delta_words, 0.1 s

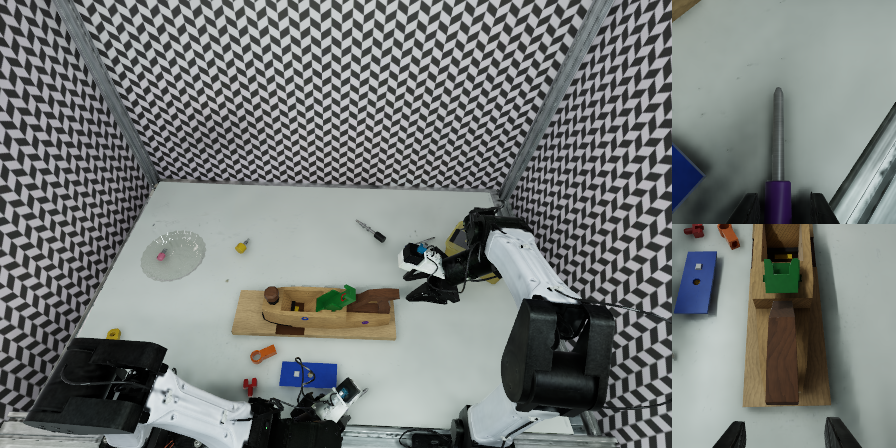R 166 659 384, -71 70 4, 5 0 100, 45. L 16 801 174, 56 71 43, 61 0 -80, 30. Camera 817, 1 76 65, 100 -1 0

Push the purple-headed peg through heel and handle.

R right 0 tipaway 0 open 1 L right 0 tipaway 0 close 1
